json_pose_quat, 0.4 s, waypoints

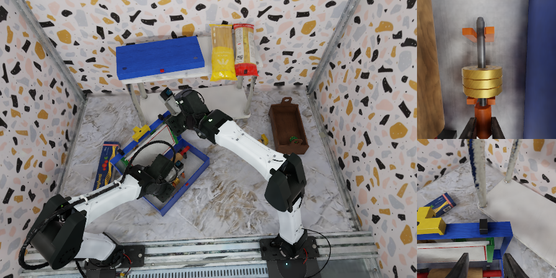R 408 94 253, 55 59 -59, 71 -70 -3, 38. L 228 132 41, 26 -15 -95, -67 -73 -7, 16. Camera -121 -12 949, 53 -3 -85, -5 -100 0
{"right": {"position": [0.408, 0.094, 0.253], "rotation": [0.187, -0.825, -0.339, -0.412], "gripper": 0.038}, "left": {"position": [0.228, 0.132, 0.041], "rotation": [0.023, 0.919, -0.363, 0.152], "gripper": 0.016}}

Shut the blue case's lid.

{"right": {"position": [0.426, 0.116, 0.234], "rotation": [0.183, -0.814, -0.359, -0.418], "gripper": 0.030}, "left": {"position": [0.220, 0.137, 0.093], "rotation": [0.025, 0.921, -0.357, 0.151], "gripper": 0.030}}
